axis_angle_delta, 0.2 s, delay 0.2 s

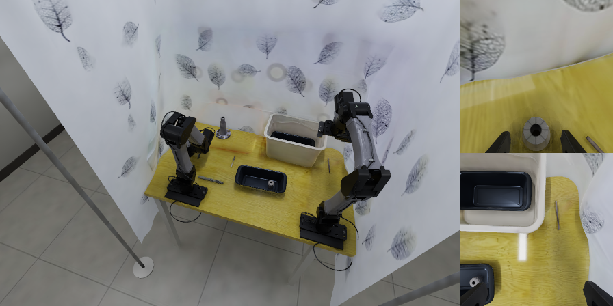R 269 -272 309, 45 0 -89, 2 -100 1, 92. L 234 457 42, 25 82 -51, 95 -30 -1, 50. Camera -570 -74 998, 65 21 -73, 31 -95 0

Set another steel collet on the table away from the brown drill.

right position: 0.0 0.0 0.0
left position: 0.3 0.6 -1.6; rotation: -0.91 -0.02 -0.42 1.9; gripper: 5.0
